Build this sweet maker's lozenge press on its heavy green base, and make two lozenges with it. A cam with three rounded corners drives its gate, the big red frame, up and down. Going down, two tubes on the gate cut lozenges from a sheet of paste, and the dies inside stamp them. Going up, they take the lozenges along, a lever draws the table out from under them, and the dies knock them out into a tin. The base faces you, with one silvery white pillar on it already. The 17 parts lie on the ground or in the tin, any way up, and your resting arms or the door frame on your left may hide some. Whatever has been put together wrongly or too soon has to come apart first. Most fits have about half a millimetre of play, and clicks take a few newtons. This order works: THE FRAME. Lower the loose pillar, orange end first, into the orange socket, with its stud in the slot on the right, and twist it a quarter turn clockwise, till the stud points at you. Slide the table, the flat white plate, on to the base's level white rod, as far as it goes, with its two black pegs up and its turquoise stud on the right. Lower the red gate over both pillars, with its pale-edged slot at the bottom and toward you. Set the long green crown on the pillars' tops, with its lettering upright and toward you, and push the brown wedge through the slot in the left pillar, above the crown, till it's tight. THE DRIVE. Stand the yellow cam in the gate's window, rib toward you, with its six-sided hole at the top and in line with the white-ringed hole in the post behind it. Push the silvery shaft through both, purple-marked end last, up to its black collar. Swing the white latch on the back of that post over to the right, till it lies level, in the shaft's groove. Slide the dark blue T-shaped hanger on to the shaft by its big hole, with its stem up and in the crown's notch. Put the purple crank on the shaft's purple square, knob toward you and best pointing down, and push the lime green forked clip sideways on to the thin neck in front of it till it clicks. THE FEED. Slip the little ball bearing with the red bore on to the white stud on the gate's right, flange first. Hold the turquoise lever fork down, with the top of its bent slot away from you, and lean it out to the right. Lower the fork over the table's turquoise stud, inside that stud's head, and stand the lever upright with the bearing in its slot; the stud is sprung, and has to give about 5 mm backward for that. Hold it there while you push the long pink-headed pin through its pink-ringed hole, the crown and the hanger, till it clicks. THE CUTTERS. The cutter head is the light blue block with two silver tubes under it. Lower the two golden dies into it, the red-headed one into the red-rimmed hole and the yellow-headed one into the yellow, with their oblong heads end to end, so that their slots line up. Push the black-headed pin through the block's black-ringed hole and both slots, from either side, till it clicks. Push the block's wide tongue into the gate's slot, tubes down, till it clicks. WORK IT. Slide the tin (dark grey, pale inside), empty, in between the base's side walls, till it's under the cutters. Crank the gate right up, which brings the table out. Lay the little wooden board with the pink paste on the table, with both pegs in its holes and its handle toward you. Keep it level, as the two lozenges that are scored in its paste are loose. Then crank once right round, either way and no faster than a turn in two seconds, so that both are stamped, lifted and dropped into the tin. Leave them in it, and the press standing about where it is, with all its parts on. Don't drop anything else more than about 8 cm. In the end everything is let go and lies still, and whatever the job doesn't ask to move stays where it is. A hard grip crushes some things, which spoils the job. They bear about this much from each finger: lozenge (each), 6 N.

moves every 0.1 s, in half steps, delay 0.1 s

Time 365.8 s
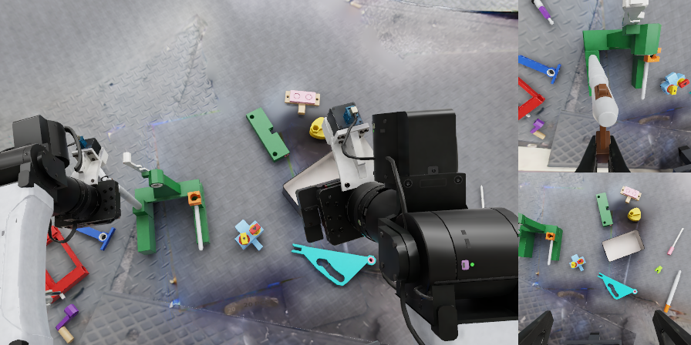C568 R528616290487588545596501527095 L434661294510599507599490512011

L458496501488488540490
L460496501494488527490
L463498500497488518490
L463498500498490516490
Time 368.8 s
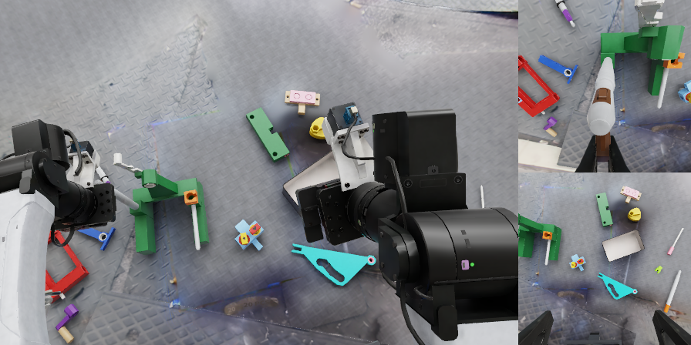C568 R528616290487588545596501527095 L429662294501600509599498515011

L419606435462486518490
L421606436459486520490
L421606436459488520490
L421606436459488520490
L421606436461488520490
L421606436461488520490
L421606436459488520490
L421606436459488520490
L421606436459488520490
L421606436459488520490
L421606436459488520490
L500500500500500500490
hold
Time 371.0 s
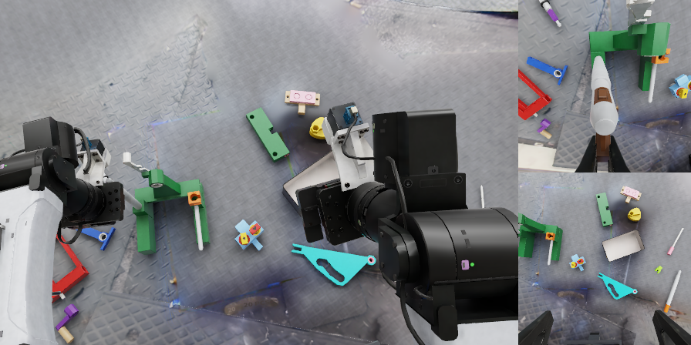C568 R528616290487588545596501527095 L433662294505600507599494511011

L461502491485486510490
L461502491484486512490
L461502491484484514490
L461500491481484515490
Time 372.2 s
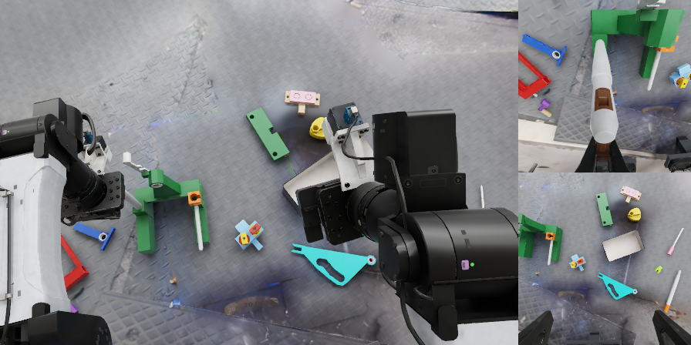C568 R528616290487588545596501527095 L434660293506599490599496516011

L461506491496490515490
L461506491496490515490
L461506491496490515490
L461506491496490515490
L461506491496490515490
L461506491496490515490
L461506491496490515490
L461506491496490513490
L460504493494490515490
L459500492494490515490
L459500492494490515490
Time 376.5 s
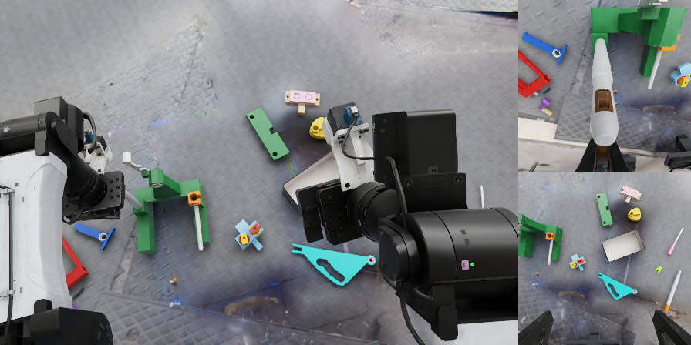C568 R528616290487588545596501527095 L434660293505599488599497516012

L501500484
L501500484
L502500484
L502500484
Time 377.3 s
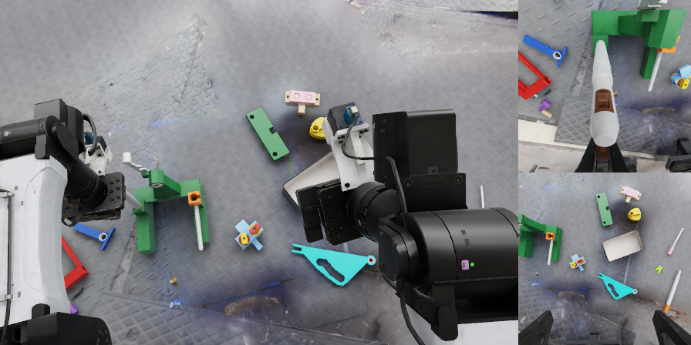C568 R528616290487588545596501527095 L434660293505599490599497516012

L502498484
L502498484494500498500
L502498484494500498500
L502498484494500498500
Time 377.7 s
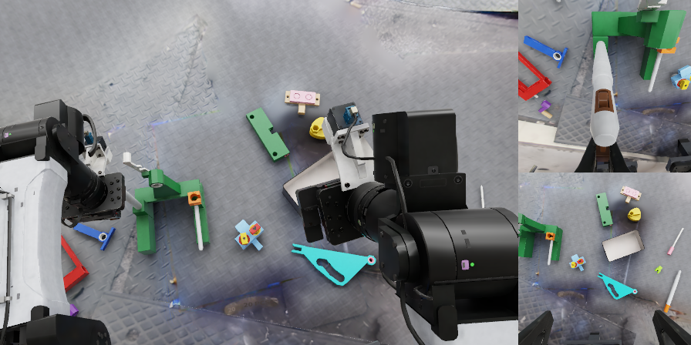C568 R528616290487588545596501527095 L434660293505599491599497516012

L502498484494500498500
L502498484494500498500
L502496486494500498500
L501496488494500498500
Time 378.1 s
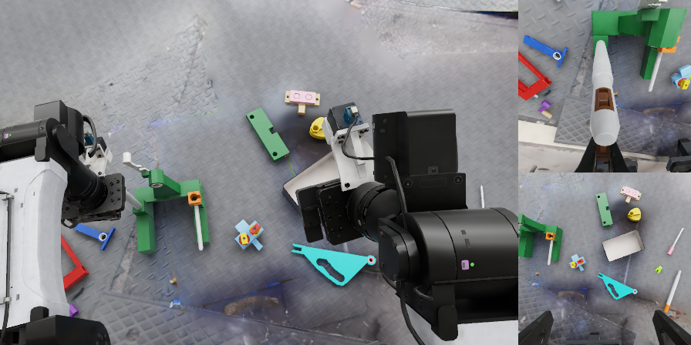C568 R528616290487588545596501527095 L434660293505599491599497516012

L501496488494500498500
L501496490
L502498492
L502498492
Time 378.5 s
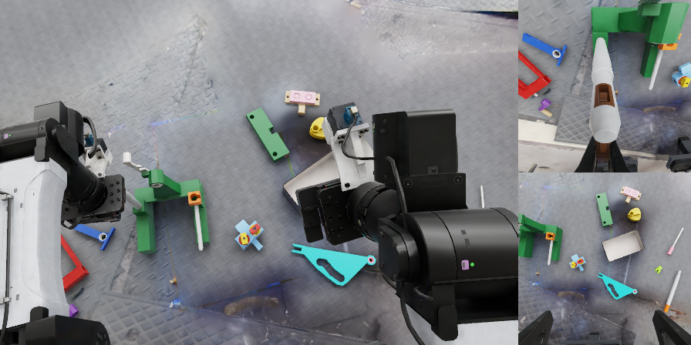C568 R528616290487588545596501527095 L434660292505599490599497516012

L502496492
L502498494
L502498494
L502498494
L502498494
L502498494
L502498494
L502498494
L502498494
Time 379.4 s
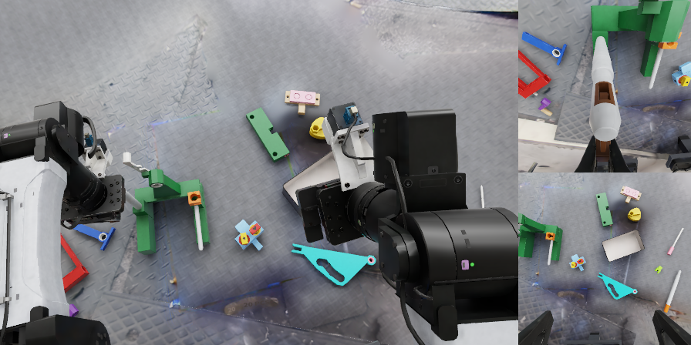C568 R528616290487588545596501527095 L434660292505599489599497516012

L502498494
L502498494
L503498490
L502500484
L504500478
L505500474
L505498474
L504496480
L522490496512502495500
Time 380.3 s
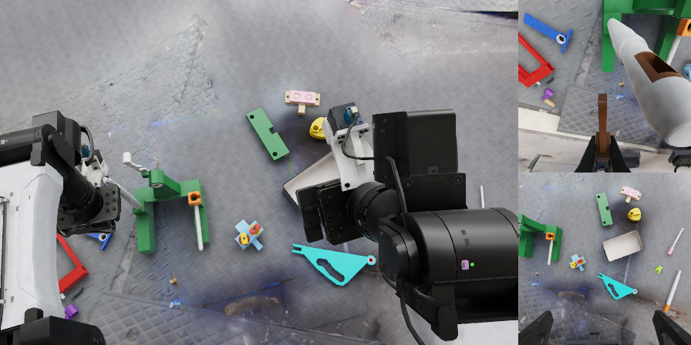C568 R528616290487588545596501527095 L430662286503598482598501519012

L542484512519508493500
L549484518522510490500
L552486523524510490500
L549492531524510488500
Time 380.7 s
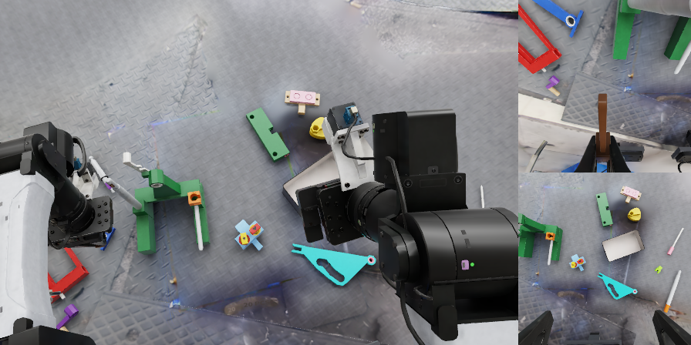C568 R528616290487588545596501527095 L429661280501597478598504521012

L547492538526510489500
L545494546526510489500
L546494549526510489500
L546494549528510489500
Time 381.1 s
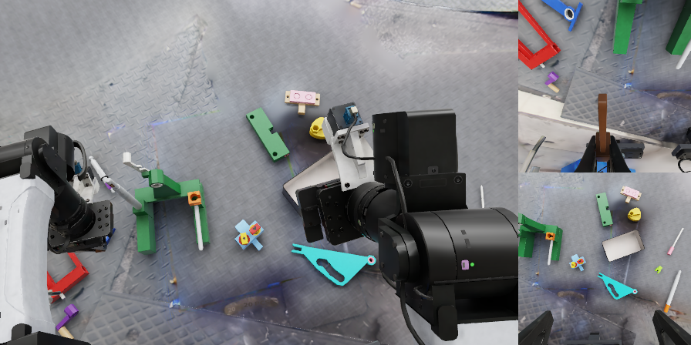C568 R528616290487588545596501527095 L429661278501597477598504521012

L546494549528510489500
L538494548528510489500
L529498552527508491500
L513506549523504494500
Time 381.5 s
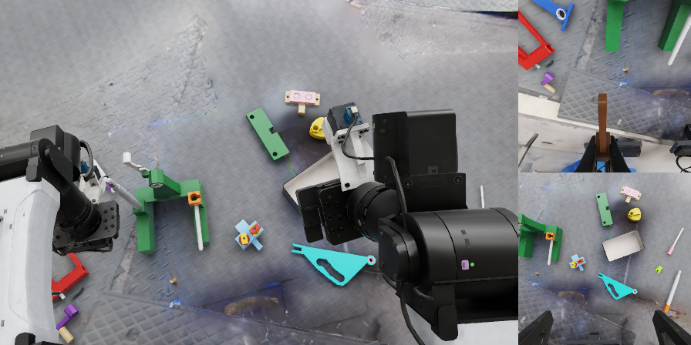C568 R528616290487588545596501527095 L433659279503598479598501519012

L502510544520502497500
L498510537515502500500
L496508530512502501500
L494508521508502502500
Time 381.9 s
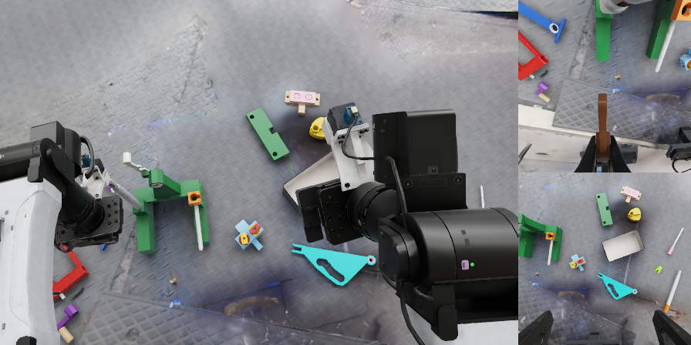C568 R528616290487588545596501527095 L435659282505599485598497518012

L496506513
L496504505
L498504501
L499504498
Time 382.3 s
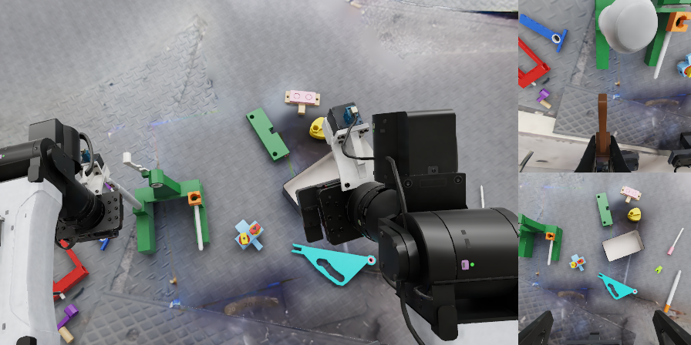C568 R528616290487588545596501527095 L434660285505599489598497517012

L499504498
L499504498
L499504498
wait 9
L478494512504498501500
L455490527509496505500
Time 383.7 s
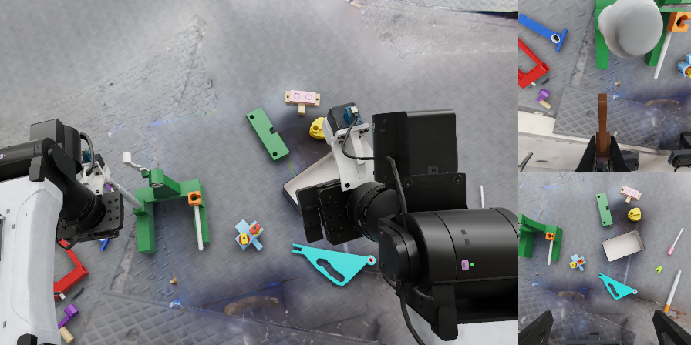C568 R528616290487588545596501527095 L434660285505599488598497517012

L438512528507494504500
L429534517503492505500
L431548507499492504500
L444562501495494503500
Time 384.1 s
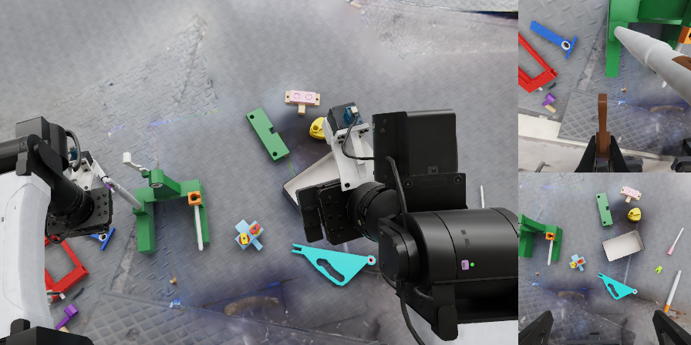C568 R528616290487588545596501527095 L427663287504599489598498520012

L454572493493496502500
L463566490493498502500
L469570485494496500500
L471572484494496500500
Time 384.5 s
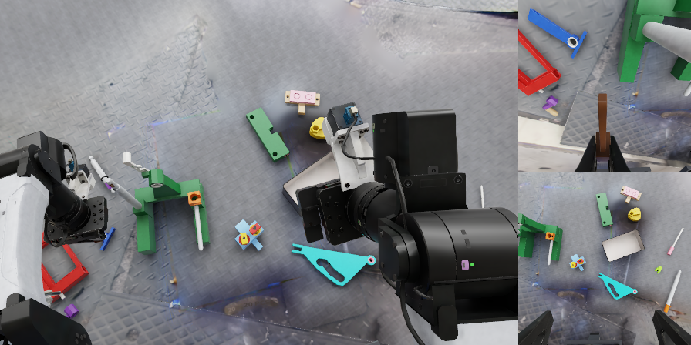C568 R528616290487588545596501527095 L422674285505598482597499523012

L473574480492496500500
L477580477490496499500
L482582474490494499500
L487578473492494500500
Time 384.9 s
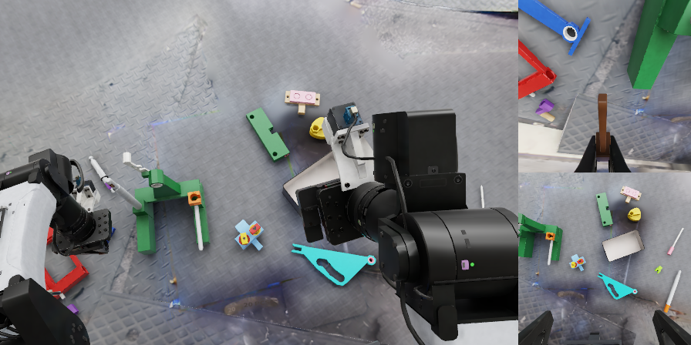C568 R528616290487588545596501527095 L420687280508597475597499524012

L493578473492494500500
L497576474494494500500
L500570477494494500500
L498554485496494501500
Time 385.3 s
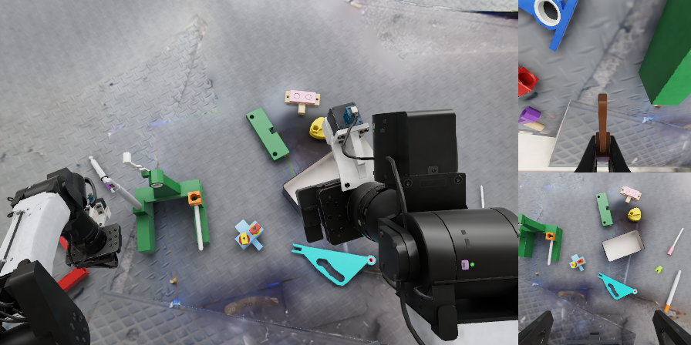C568 R528616290487588545596501527095 L422699274510594468597498525012

L498542491499494502500
L500536494499494504500
L504532493499494504500
L504530493498494501500
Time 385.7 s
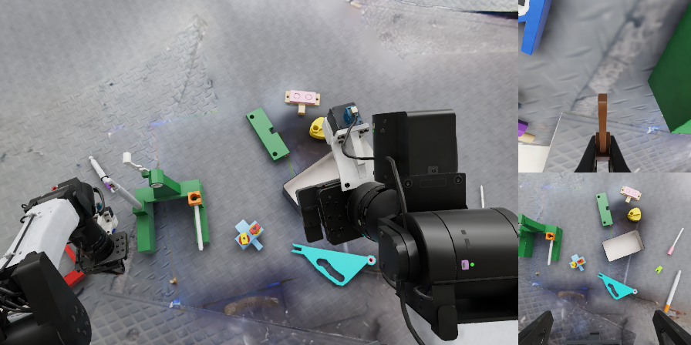C568 R528616290487588545596501527095 L423706272511594466597498526012

L504526493498494501500
L504522495498494501500
L505520495498494501500
L507520496
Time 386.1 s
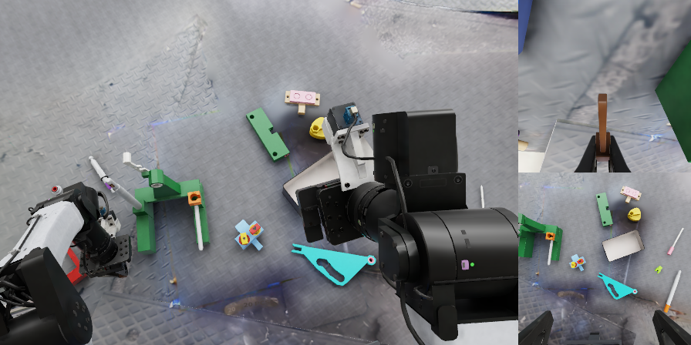C568 R528616290487588545596501527095 L423710271511593465596498527012

L508520494
L506514493
L503510497
L502504499
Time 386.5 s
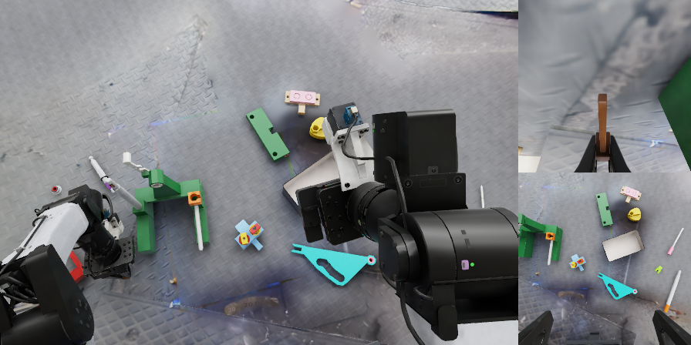C568 R528616290487588545596501527095 L424712270511593465596499527012

L502504499
L502504499
L502502499
L501502496
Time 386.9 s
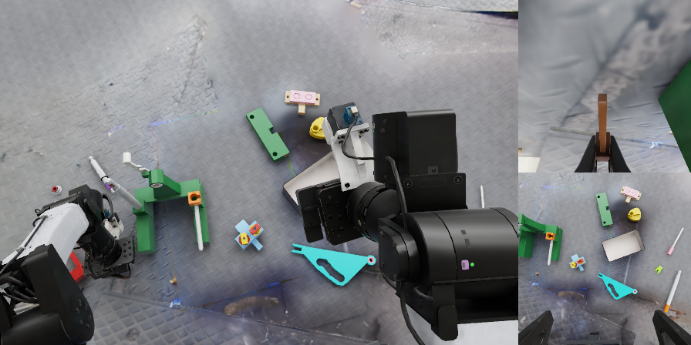C568 R528616290487588545596501527095 L424712271511593465596499528012

hold
hold
hold
hold
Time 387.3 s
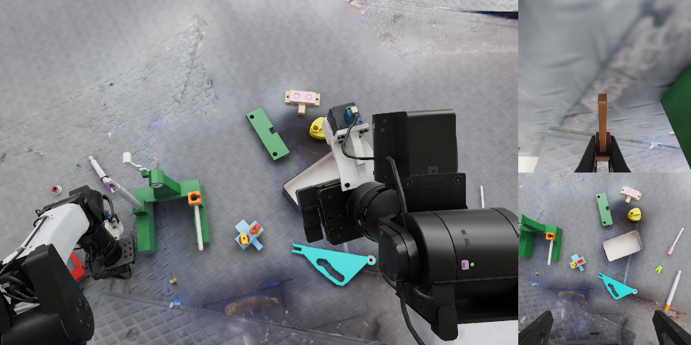C568 R528616290487588545596501527095 L424712270511593465596499529012

L500506500498500499500
L501512498496500499500
L501512498
L499512502496500499500
L498510506
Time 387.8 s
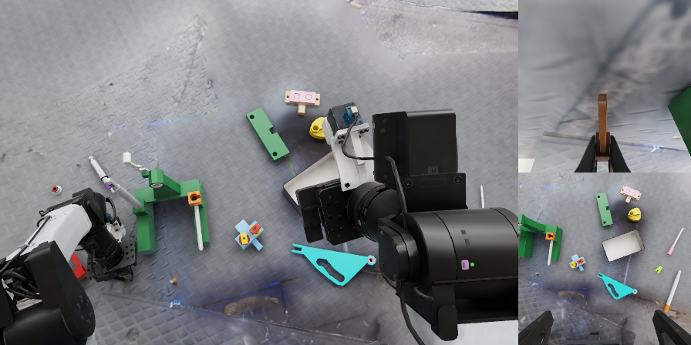C568 R528616290487588545596501527095 L425715269512592462596499529012

L496508507499500502500
L496502507
L498500508
L498500508
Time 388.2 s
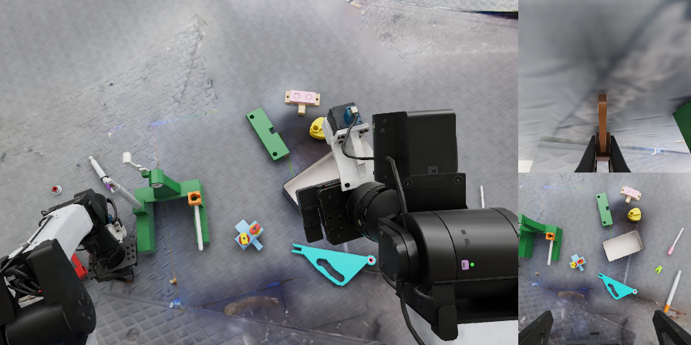C568 R528616290487588545596501527095 L425716269513591461596499529012

L496500507
L496500507
L496500507
L496500505
